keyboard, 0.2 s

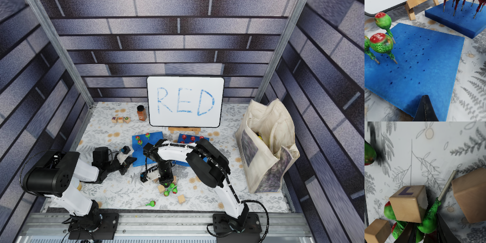R -82 853 312, 1 96 -27, -25 26 93, 27. L -256 843 435, 68 50 54, 60 5 -80, 0. Camera 873, 0 77 64, 100 0 0

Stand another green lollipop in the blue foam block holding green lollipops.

R> d1 r12 x27
